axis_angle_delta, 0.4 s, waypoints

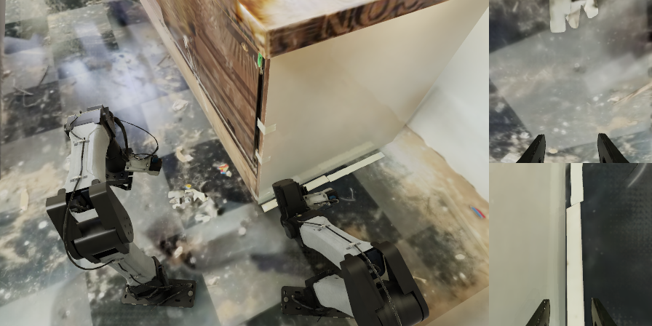R 296 -185 63, 72 -30 -63, -69 -39 -61, 38. L 269 336 155, 0 1 -100, -99 -15 0, 48. Camera -116 -29 857, 55 4 -83, 6 -100 0

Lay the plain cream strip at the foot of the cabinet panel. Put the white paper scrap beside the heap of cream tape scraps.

right position: -0.9 -0.8 1.9; rotation: -0.29 -0.87 -0.40 1.8; gripper: 3.8
left position: -0.5 -0.1 0.0; rotation: -0.68 0.64 0.35 1.1; gripper: 4.8
